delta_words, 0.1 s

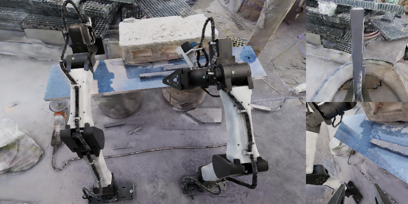R 43 485 389, -86 44 26, 51 64 58, 42. L -265 513 633, -9 40 91, 99 -2 11, 7. Camera 920, -2 85 53, 100 2 0

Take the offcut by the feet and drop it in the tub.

R right 0 L left 9 down 5 away 8 ccw 1 tipleft 1 close 7
